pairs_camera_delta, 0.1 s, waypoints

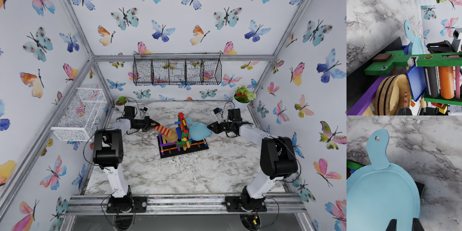R 234 72 936, -62 5 79, 76 -20 61, 16. L -98 56 907, 92 5 39, 37 -48 -80, 2. Camera 881, 0 -63 -78

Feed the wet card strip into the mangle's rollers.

R: position x=+0 y=+0 z=+0 rotation rx=+0.1 ry=+0.0 rz=+0.0 grip=+1 | L: position x=-1 y=+0 z=-1 rotation rx=+0.5 ry=-0.5 rz=+0.0 grip=-2
